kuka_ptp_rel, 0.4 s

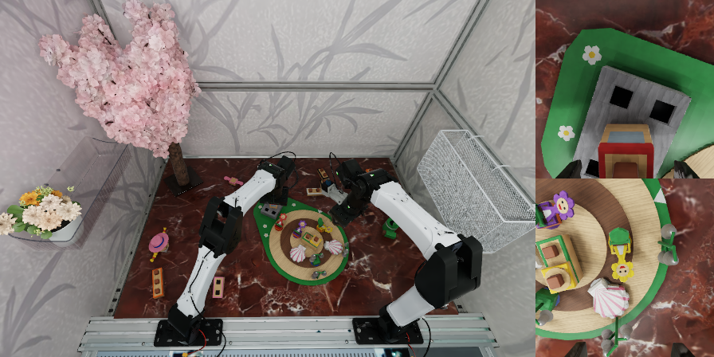R joints 21 92 84 -71 0 -16, 305 -185 161, 17 7 -98, 60 -80 4, 54. L joints -34 136 123 -64 -7 -25, 443 34 59, 25 -2 -97, -13 -99 -1, 57. Camera -128 68 882, 64 -1 -77, -1 -100 0

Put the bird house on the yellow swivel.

R: GRIP(54.9)
L: PTP_REL {A1 0.23, A2 1.12, A3 -1.21, A4 2.36, A5 0.05, A6 0.23}
L: GRIP(57.8)
